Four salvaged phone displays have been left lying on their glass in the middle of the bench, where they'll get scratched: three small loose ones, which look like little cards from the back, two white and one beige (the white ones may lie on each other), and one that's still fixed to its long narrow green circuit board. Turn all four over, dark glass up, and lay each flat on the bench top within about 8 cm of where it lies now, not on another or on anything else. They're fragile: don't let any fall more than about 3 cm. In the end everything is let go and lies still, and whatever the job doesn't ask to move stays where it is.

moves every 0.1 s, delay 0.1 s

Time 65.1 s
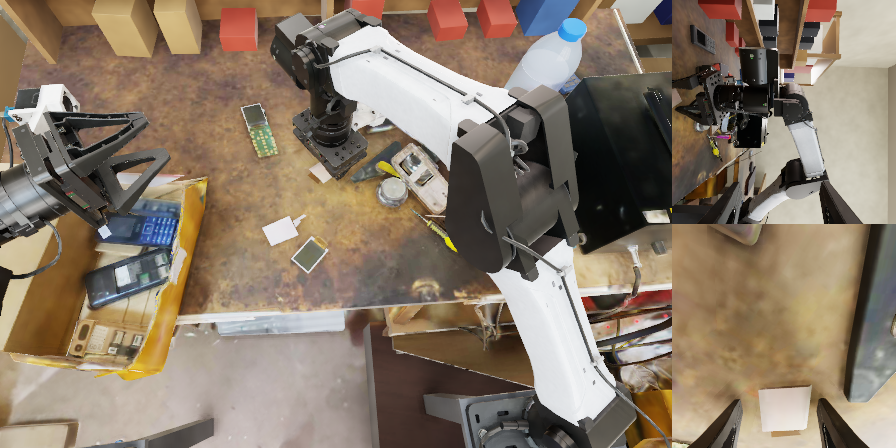C568 R501646334498600500561501421056 L458587309584503554501400504057

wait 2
R502500497
R503502495
R505504493
R505505492
R505505493
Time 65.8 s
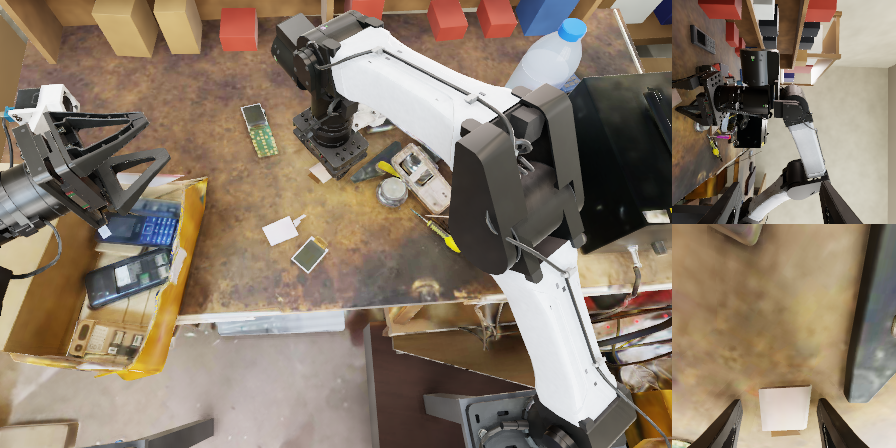C568 R501646334497600501561502421056 L458587309584503554501400504057

R505506493
R505507493497500498494
R505508492497500498494
R504508493
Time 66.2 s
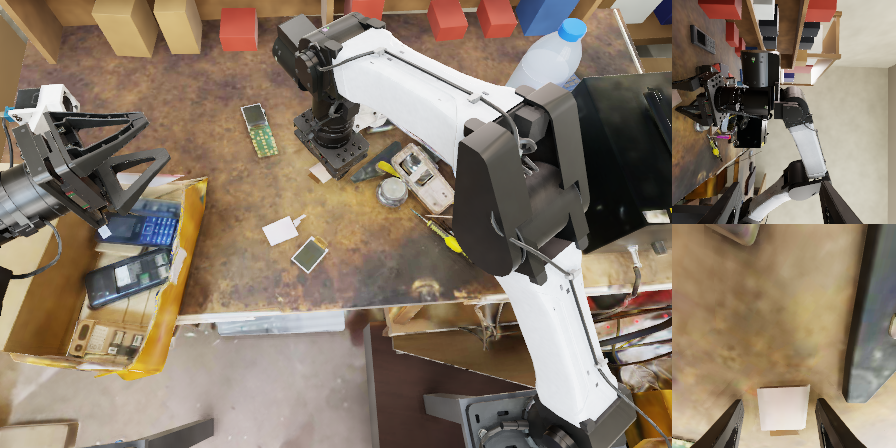C568 R501646334497600501561502421052 L458587309584503554501400504057

R503507494
R504507495
R503507494
R503510494498500499493
R503512494498500499493
R503511495
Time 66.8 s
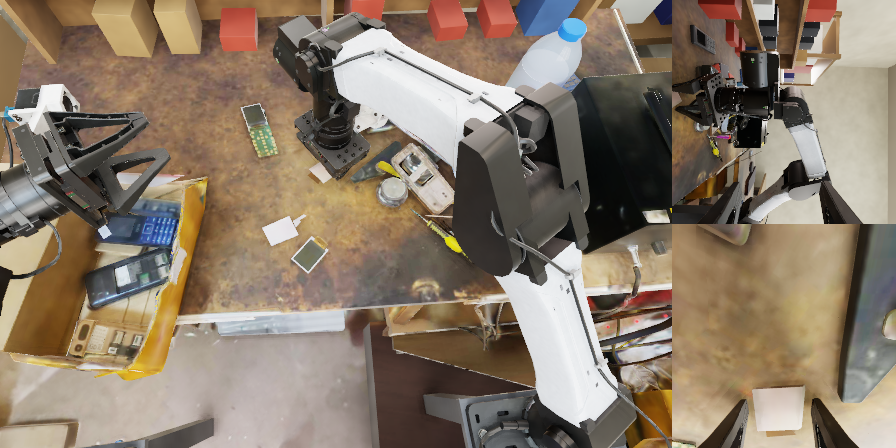C568 R502646333498600500561501421045 L458587309584503554501400504057

R502511496
R502511496
R502511496
R502512496499500499490
R502513496499500499490
R501513497499500499495
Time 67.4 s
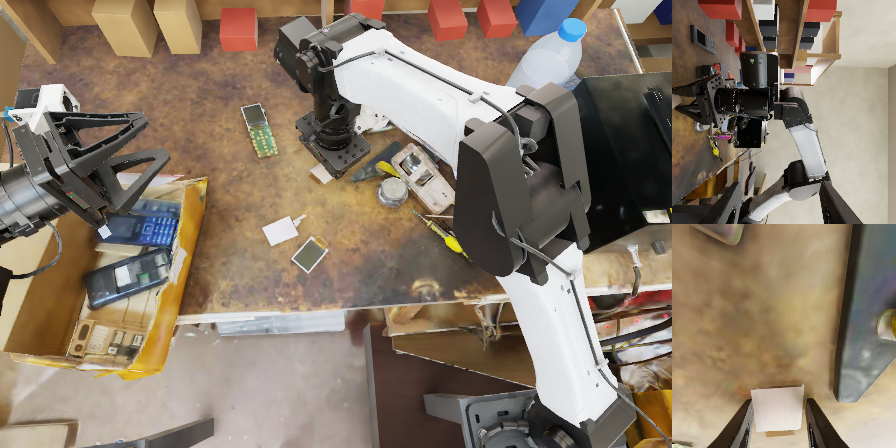C568 R502646333498600500561501421037 L458587309584503554501400504057

R501513497
R501513497
R501513497
R501515497
R501515497
R501515497
R501516497
R501516497
R501516497
R500500500500500500500
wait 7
R499500501505500494500
R499500501510500488500
R500500501515501482500
R500499500518501479500
